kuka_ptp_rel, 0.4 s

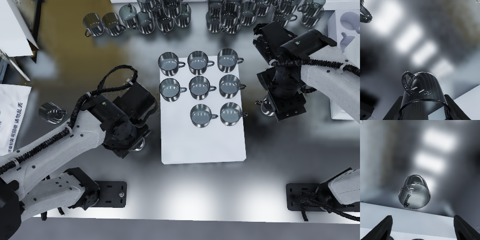R joints 30 93 68 -69 0 101, 230 -177 94, -6 -3 -100, -94 -33 6, 81. L joints -40 74 40 -55 0 -86, 142 192 41, 1 -1 -100, 72 -69 1, 52. Camera -15 8 851, 25 7 -96, 2 -100 -7

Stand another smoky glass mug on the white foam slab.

R: PTP_REL {A1 -0.22, A2 0.47, A3 -2.21, A4 2.92, A5 0.01, A6 0.07}
R: GRIP(82.3)
L: PTP_REL {A1 0.08, A2 -2.57, A3 10.07, A4 -12.46, A5 0.00, A6 0.08}
L: GRIP(41.6)
